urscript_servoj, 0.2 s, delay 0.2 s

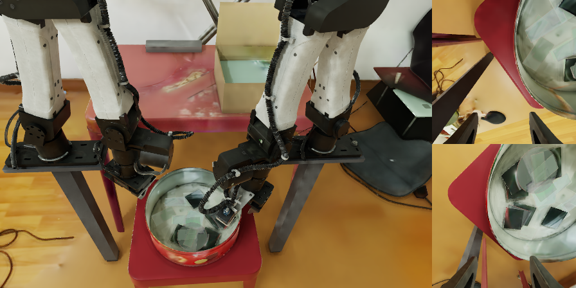R joints 116 106 23 0 5 -25, -80 -116 -92, 3 14 -99, 62 77 13, 58. L joints -102 106 22 -12 -3 -68, -24 157 -94, 7 9 -99, -56 -82 -11, 58. Camera -457 0 516, 69 -8 -72, -7 -100 4
servoj([2.0330, 1.8547, 0.4025, -0.0086, 0.0905, -0.4404]) # right
rq_move(97) # right
servoj([-1.7805, 1.8516, 0.3851, -0.2013, -0.0499, -1.1815]) # left
rq_move(99) # left

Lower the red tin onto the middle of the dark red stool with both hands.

servoj([2.0661, 1.8543, 0.4530, -0.0210, -0.0303, -0.4593]) # right
rq_move(96) # right
servoj([-1.7721, 1.7911, 0.3827, -0.1300, -0.1604, -1.2531]) # left
rq_move(97) # left
